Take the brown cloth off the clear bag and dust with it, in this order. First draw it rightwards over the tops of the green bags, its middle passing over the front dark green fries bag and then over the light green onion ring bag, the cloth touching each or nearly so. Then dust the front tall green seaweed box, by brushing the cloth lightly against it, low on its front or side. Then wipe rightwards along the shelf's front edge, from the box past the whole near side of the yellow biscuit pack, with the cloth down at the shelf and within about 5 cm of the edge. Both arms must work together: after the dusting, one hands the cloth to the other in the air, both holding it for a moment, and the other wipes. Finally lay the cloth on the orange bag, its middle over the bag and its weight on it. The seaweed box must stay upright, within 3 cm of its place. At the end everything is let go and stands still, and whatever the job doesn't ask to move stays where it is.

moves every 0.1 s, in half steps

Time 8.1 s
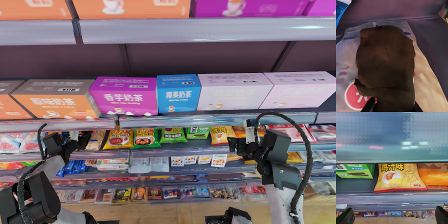C547 R581639334491557582600503509093 L387670366513544589599494489040

L500500500500500500495
L500500500500500500505
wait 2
R496502501502496500500 L500492498502500500500
R492506500503492503500 L501486496504500501500
R479514501509482504500 L500470492515500499500
R469516503517472508500 L501456488525500498500
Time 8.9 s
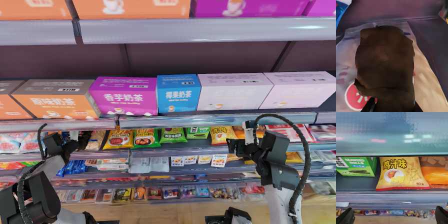C547 R580642334488557581599505512093 L387670366513543589599494489040

R458514505524462510500 L502442482540500495500
R449508509531456509500 L505432479553500494500
R444504512537450510500 L500424471561498493500
R440500511539448511500 L500414465566496497500
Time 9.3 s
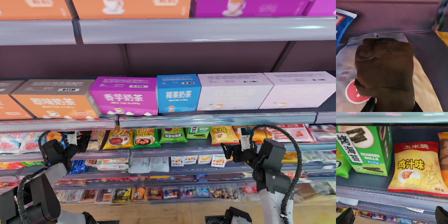C547 R575648334473550582596510526093 L388668363513529595599491489040

R441496509541446511500 L500406457570492500500
R439494509541446509500 L501400449571490502500
R439494505541446509500 L504384446569490503500
R440494503541446509500 L506376446565490504500
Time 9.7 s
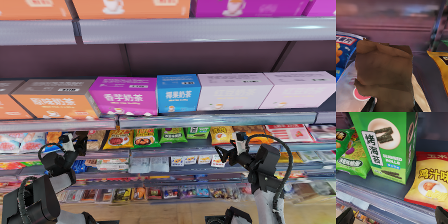C547 R567653335449534579586512550093 L388659356508500600599491492040

R448492503537452508500 L506376454551490503500
R457490500534458506500 L507382459540492505500
R466486498530466505500 L506398464530492505500
R472488498526472504500 L506426473520492501500
